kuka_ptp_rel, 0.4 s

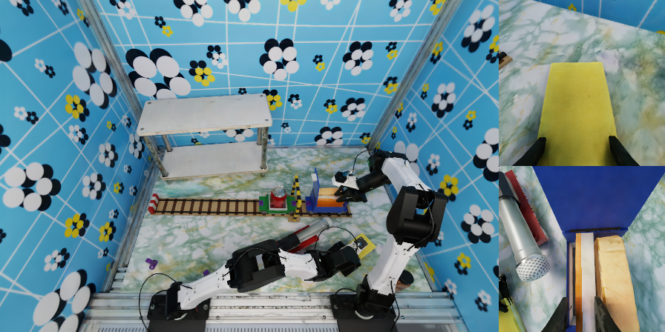R joints -14 115 94 -81 -39 -104, 354 -282 127, -1 65 -76, 100 -6 -6, 29. L joints -78 144 98 14 -16 -9, 175 -320 13, 43 -74 -52, -87 -50 0, 55. Camera -115 62 894, 64 1 -77, 0 -100 -1

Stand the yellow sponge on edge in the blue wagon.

R: PTP_REL {A1 2.08, A2 -10.09, A3 0.33, A4 -6.32, A5 -1.32, A6 30.15}
R: GRIP(29.0)
L: PTP_REL {A1 -0.09, A2 -10.41, A3 -4.91, A4 -10.53, A5 -5.94, A6 14.56}
L: GRIP(44.3)
